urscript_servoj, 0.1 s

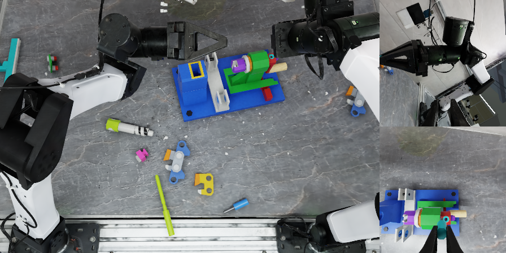R joints 13 93 82 -44 -3 3, 413 -200 199, 53 18 -83, 21 -97 -7, 12. L joints -29 117 69 71 66 -82, 348 -58 285, -11 -98 19, -47 22 86, 17. Camera 3 6 815, 32 -1 -95, -1 -100 1
servoj([0.2349, 1.6308, 1.4287, -0.7649, -0.0477, 0.0482]) # right
rq_move(223) # right
servoj([-0.5027, 2.0399, 1.2029, 1.2441, 1.1464, -1.4329]) # left
rq_move(210) # left

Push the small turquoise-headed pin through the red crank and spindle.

servoj([0.2422, 1.6431, 1.4113, -0.7791, -0.0141, 0.0349]) # right
rq_move(255) # right
servoj([-0.5027, 2.0399, 1.2029, 1.2428, 1.1464, -1.4329]) # left
